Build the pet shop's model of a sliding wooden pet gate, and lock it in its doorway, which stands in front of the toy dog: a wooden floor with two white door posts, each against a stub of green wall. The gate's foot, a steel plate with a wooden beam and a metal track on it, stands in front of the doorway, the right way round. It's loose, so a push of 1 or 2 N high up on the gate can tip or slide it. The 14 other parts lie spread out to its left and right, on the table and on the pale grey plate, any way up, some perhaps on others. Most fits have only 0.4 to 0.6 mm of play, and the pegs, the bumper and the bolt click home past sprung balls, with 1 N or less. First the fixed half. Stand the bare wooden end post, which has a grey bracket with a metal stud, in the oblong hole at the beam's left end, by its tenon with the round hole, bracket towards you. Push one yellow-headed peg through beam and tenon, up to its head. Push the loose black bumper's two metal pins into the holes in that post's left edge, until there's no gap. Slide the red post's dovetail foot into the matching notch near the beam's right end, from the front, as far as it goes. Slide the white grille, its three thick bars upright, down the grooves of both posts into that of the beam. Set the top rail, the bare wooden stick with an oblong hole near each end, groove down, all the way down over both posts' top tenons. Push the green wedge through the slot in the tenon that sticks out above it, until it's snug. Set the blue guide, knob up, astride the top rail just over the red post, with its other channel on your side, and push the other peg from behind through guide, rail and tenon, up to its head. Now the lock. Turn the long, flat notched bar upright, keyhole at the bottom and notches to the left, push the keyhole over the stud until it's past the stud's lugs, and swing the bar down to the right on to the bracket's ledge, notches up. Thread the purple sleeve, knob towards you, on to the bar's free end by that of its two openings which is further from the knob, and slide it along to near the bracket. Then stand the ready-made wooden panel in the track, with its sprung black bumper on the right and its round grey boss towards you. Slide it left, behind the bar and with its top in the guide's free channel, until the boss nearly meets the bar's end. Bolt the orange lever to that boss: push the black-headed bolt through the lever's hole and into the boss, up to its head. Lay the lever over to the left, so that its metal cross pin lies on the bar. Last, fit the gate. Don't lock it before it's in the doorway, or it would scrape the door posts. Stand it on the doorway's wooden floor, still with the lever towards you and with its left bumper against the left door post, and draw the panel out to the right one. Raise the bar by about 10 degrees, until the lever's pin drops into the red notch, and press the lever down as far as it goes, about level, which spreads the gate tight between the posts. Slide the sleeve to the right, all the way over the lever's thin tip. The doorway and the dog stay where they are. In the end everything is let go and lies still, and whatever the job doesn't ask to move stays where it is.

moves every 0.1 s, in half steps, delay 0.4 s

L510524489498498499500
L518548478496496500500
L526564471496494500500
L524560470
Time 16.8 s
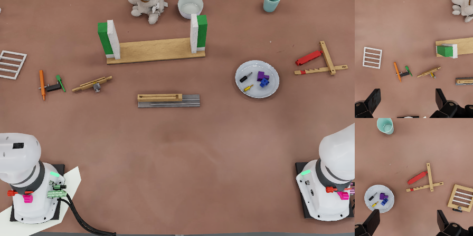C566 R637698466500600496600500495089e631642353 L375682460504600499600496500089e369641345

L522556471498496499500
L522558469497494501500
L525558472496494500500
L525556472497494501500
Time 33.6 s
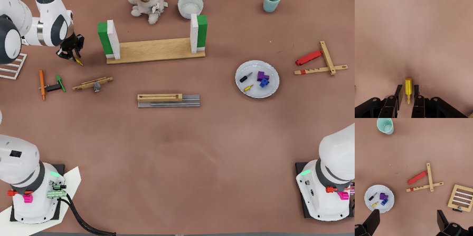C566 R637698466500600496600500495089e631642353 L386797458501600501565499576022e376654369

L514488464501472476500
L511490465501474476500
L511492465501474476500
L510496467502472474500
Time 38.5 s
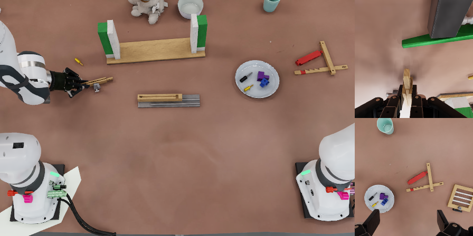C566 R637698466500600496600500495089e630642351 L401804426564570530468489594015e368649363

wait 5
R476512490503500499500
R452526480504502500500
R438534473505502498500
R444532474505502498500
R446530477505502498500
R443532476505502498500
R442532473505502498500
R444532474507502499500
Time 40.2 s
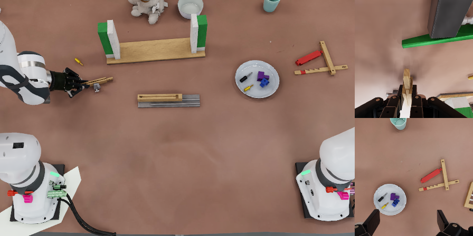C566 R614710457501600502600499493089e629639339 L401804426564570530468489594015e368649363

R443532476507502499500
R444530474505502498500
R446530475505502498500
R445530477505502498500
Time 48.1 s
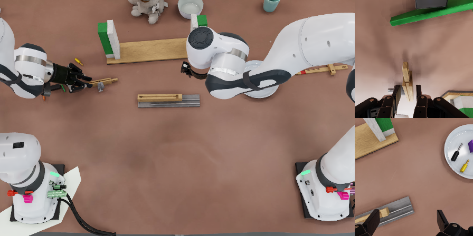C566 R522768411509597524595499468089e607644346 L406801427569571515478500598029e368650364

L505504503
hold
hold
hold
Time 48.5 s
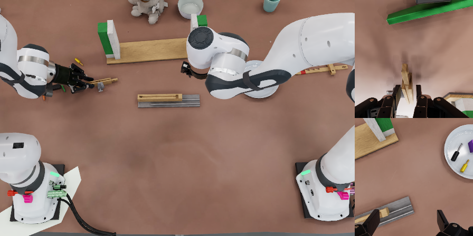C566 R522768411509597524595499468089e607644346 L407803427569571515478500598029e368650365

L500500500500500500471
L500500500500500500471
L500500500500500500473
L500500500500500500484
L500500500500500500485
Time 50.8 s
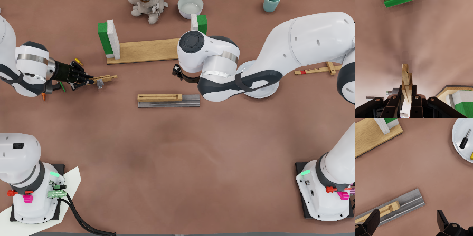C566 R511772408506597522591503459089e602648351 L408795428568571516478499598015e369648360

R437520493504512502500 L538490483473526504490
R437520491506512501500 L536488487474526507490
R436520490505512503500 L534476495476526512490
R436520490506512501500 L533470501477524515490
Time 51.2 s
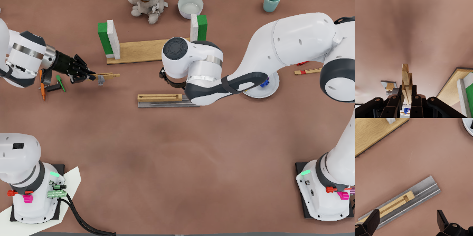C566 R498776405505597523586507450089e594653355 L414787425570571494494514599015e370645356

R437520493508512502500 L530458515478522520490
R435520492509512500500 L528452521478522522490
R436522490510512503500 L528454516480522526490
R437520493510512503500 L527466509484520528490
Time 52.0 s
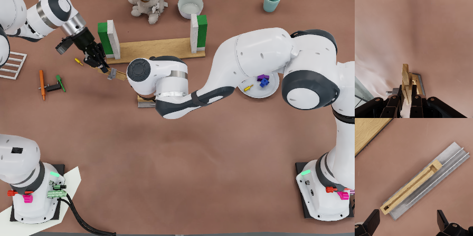C566 R472784400505595530576516438089e576668356 L429775426542577452518545587015e376651365

R435520492513508505500 L525488490498514535490
R437520493515506505500 L523488494500512536490
R436520494515504505500 L521488493504512536490
R435520492517504506500 L523488494506512537490
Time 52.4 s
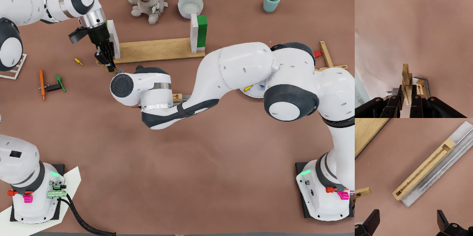C566 R459788397505592538573523435089e567678353 L435772424518580443517554582015e383654368

R462512494510504503500 L522488496510510534490
R487504503 L522490496511508535490
R503496508 L520490497514508534490
R502498505 L522488496517508533490
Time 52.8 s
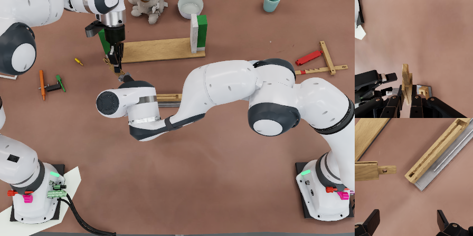C566 R446792394502588547569532436089e559688349 L441770422492583445510556582015e391657369

R501504494 L521488497518506531490
L520488497520506530490
L520492497523506530490
L521494493526504529490
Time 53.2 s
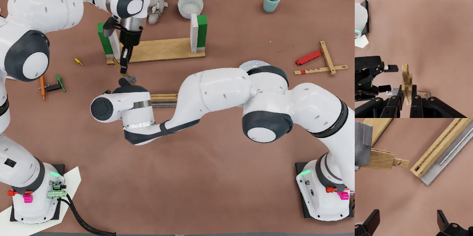C566 R444792395503588548569533436089e557693348 L447769420469583455503549587015e399660368

L519500489527504527490
L518506487528504525490
L517512479528504521490
L514512480523502516490
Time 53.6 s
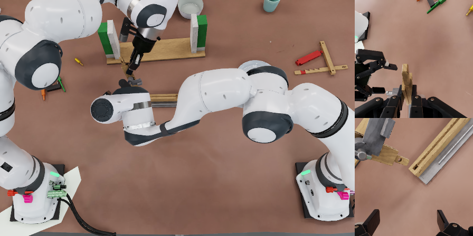C566 R445792394503588548569533435089e557693347 L452767418450581470498534594015e407662365

L509510487519502512490
L501506498510500507490
L501506498511500505490
Re497496487 L502504496511500505490
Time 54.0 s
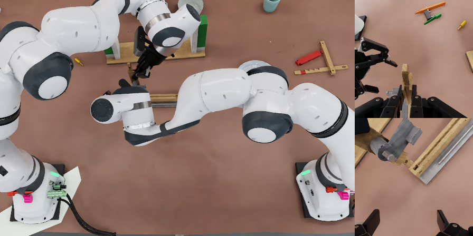C566 R445792395503588548569533435089e557693347 L457769413437577486497515599015e413664361

Re497496487 L506506492512502508490
L506506492510502507490e522504478
L502504496510500507490e521504477
R502500505 L504502496511500505490
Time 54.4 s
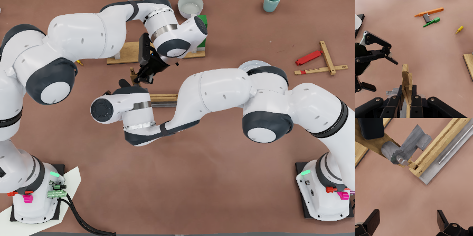C566 R445792395503588548569534435089e557693347 L458771412434574492497508600015e416664359

L503502495507500504490
hold
L496498504
L497498505
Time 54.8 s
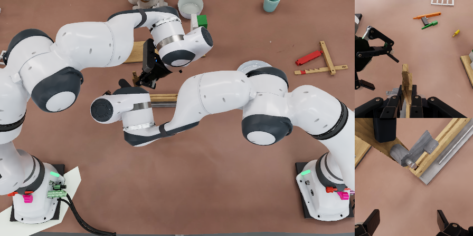C566 R445792395503588548569533435089e557692346 L460772409430572498498501600015e419665356

L498498504
L498498504
hold
hold
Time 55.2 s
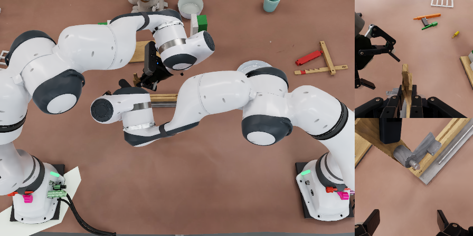C566 R445792395503588548569533435089e557692346 L459773409430571499498500600015e420665355

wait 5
L500502496501500503490
L499504493503502504490
L500508496
L503510499
L501510503e513506487
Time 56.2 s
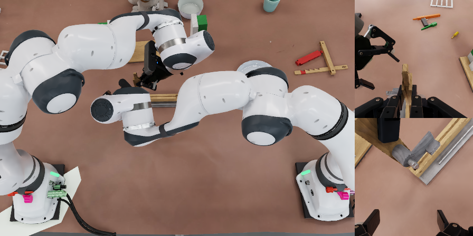C566 R445792395503588548569533435089e557692346 L459772410429571499498499600015e420665355

L501510503e518506482
L502510501
L500508500
L499506502
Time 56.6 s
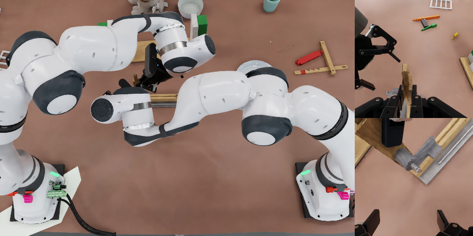C566 R445792395503588548569533435089e557692346 L459773409429570500499499600015e421666354

hold
hold
hold
hold
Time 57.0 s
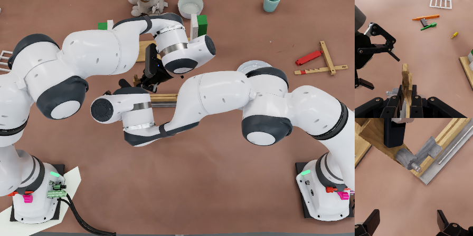C566 R445792395503588548569533435089e557692346 L459774409429570500499498600015e422666352

hold
L500508500
L500516500
L500520500
L501518498
L503512499e514506485
L502512501e516506481
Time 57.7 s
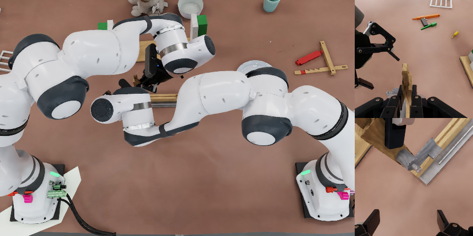C566 R445792395503588548569533435089e557692346 L459776409429570500499499600015e422667352

L503512499
L502514501
L502514501
L502512501
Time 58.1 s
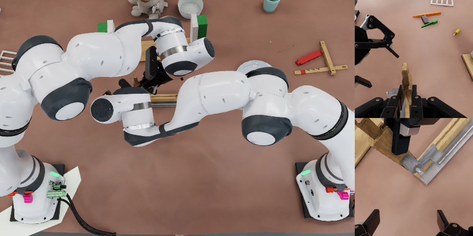C566 R445792395503588548569533435089e557692346 L459778409428570500499499600015e424668352

L502508501e505504494
L500506500e505502494
L502504501
L500504500
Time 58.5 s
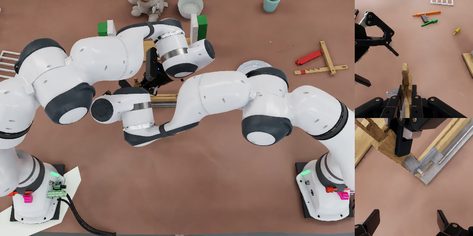C566 R445792395503588548569533435089e557692346 L459780409428570500499499600015e426669350

L500504500
L500504500
L500504500
L500504500
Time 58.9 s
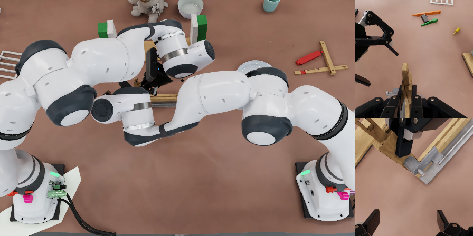C566 R445792395503588548569533435089e557692346 L459780409428570500499498600015e426669349

L500504500
L500504500
L500504500
L500504500
L500504500500500500514
L500504500500500500509
L500504500500500500509
hold
L503494499
L501496498
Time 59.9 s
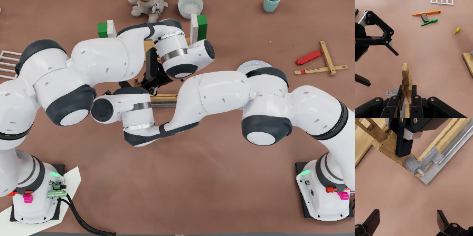C566 R445792395503588548569533435089e557692346 L459781409429570500499498600021e426669350

hold
hold
hold
hold
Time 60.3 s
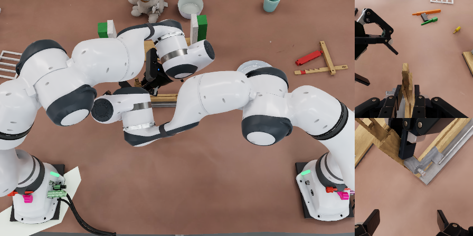C566 R445792395503588548569533435089e557692346 L459781409429570500499499600023e426669350

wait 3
L513484500
L527468500
L538460501
L538466501
L533462506e517514488
L532448507499502497500e512506486
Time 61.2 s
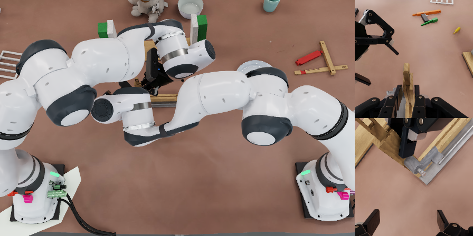C566 R445792395503588548569533435089e557692346 L461778409429570501499498600023e427670349

L504438513498506495500
L473444518496508491500
L453448526496508491500
L459450524496508489500
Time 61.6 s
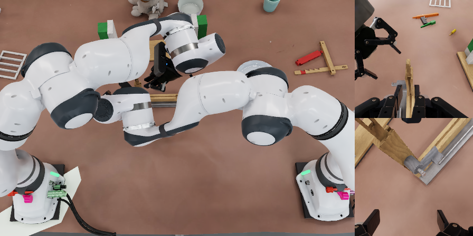C566 R445792395503588548569533435089e557692346 L468771409429570501499498600023e428670348

R527492496497498501500 L461454520496510491500
R555484494 L456460525496512489500
R575476493496498500500 L446468531496512487500
R573476492496498500500 L444474530496514487500
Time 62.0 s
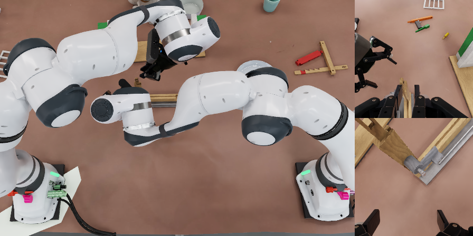C566 R445792395503588548569533435089e558690346 L463757414434575502505501600023e420661346

R568484490496498500500e543430490 L442486531496514487500
R570486490496498500500e545432487 L443490534496514487500
R572482491496498500500 L441494533495514484500
R571480493496496500500 L440494535495514484500
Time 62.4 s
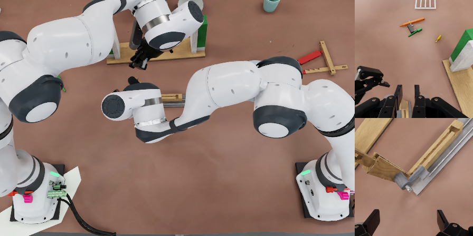C566 R456788394502589546570531435089e564678346 L453749419440580505513504599023e408652344

R572482496495496502500 L441500533495514484500
R570484495493496501500 L441506533496514487500
R571482493493498501500 L443510534496514487500
R570482495494498499500 L443512534496514487500
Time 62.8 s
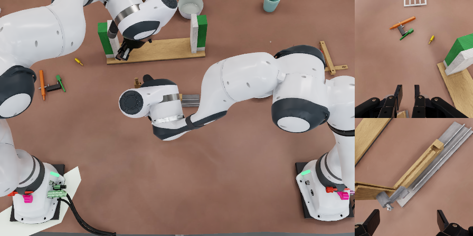C566 R470785392502590543571529436089e573666345 L441748426450586507523506597023e396646343

R572482496494496499500 L443514534495514484500
R570484495493496501500 L444518532495514484500
R569484497493496501500 L447522529495514484500
R572484496493496501500 L447524529496514487500
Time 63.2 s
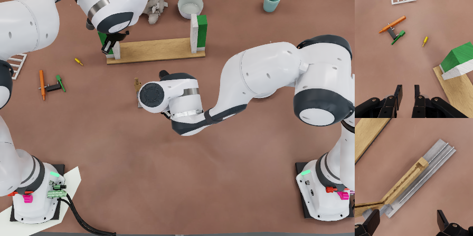C566 R482782392501592540572527436089e582657345 L430749432458590508532507595023e387643341

R572484496493496501500 L450528528496512487500
R571482498491496500500 L449530530496512487500
R571484498492496498500 L451532531496512487500
R568484498492496498500 L452534529496512487500
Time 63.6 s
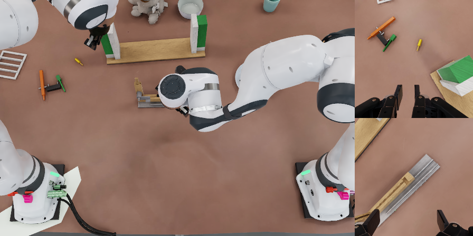C566 R498778392500594535574523437089e594649343 L417753440470595507543507590023e380641341

R571484498493496501500 L456540529496512487500
R570484499493496501500 L456542529496512487500
R571484502491496500500 L459544528496512489500
R569486501491496500500 L460546527496510489500
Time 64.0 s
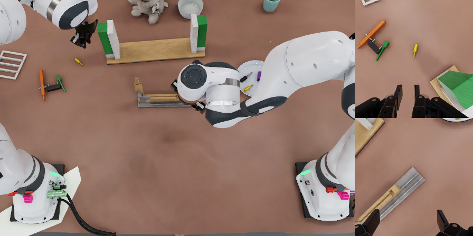C566 R511774392501595530576519438089e604644339 L406760446479598506550506586023e378641343

R570484504491496500500 L465550525496510489500
R571484502491496500500 L465554525496510489500
R570486504491494500500 L469556522498508490500
R570486508491494500500 L473558522497508492500
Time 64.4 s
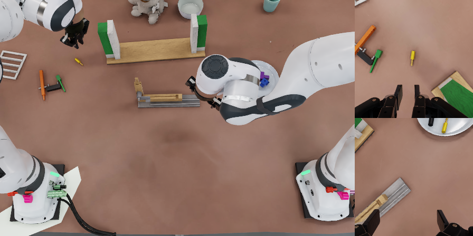C566 R525771393500597524577515439089e614640334 L397769451487599504557504582023e380643348

R571486511491496500500 L474560520497508492500
R569486510489496499500 L476560521497508492500
R567488514489494499500 L474558520499506493500
R565490517489494499500 L474558520499506493500
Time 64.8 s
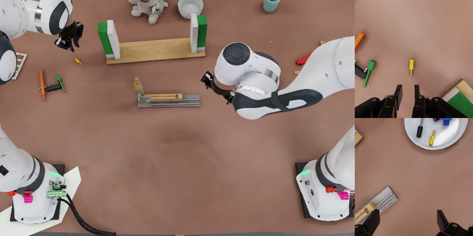C566 R539768395499598519580512441089e624638329 L390780455494600502562502578023e383647356

R563492525489496499500 L486534515500504496500
R561492531489496499500 L498510508
R548496538491494500500 L507492504
R533500537493496501500 L503496499
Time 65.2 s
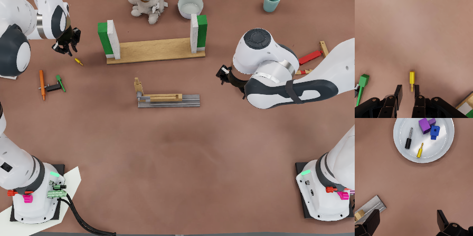C566 R553765398499599511582507443089e632638327 L384792458499600501566501575023e386652363

R520504530494498499500
R512504517
R509502513496498498500
R511502514
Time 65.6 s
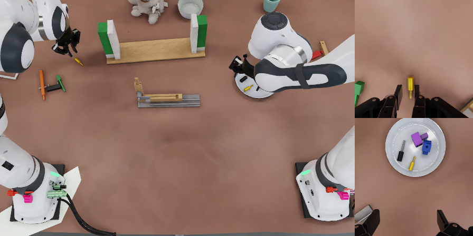C566 R563764406499600505583504445089e634638327 L384794459500600501566500575023e387653366

R512504520496498500500
R508504515
R505502512
R506502510
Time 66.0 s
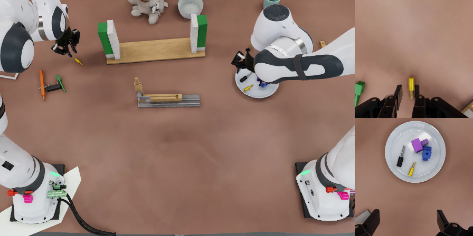C566 R565765410500600503584501446089e633638330 L383794459500600501566500575023e387653366

R510502512498500499500
R508504511
R504502506
hold
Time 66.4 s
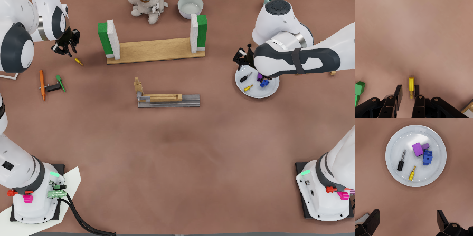C566 R567765413500600502585501447089e631638332 L383794459500600501566500575023e386653366

hold
hold
L504520502498504499500
L505536503
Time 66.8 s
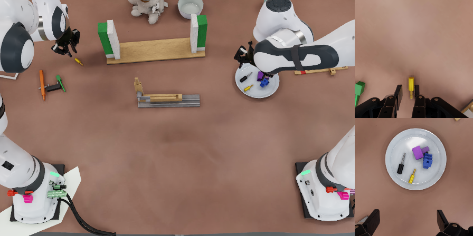C566 R567765414500600501585500447089e631638333 L383794459500600501566500575023e387654367

L504538504500504500500
L504528504
L503518499
L498522499
L499520502
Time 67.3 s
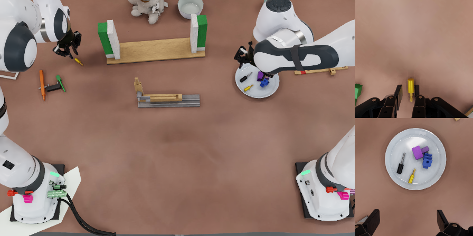C566 R568765414500600501585500447089e631638333 L384799459499600500568501573023e388656369

L504516502
L502512501
L499516502
L499510502
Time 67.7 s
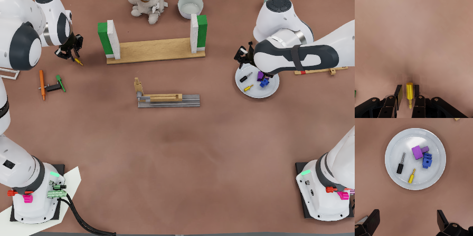C566 R568765414500600501585500447089e631638333 L384803459499600500568500573023e389658371

L502506501
L502504501
L500504500
hold
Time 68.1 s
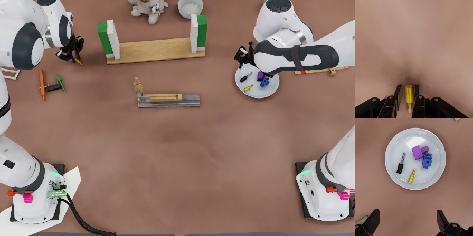C566 R568765414500600501585500447089e631638333 L384806459499600500568500573023e389659373

hold
hold
hold
L500500500500500500476
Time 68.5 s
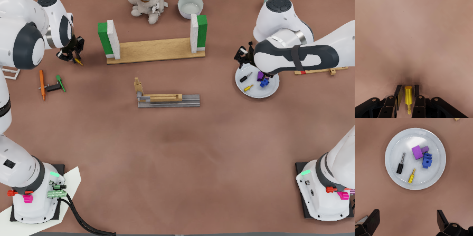C566 R568765414500600501585500447089e631638333 L384806459499600500568500573023e389660373

L500500500500500500476
L500500500500500500478
L500500500500500500488
L500500500500500500489
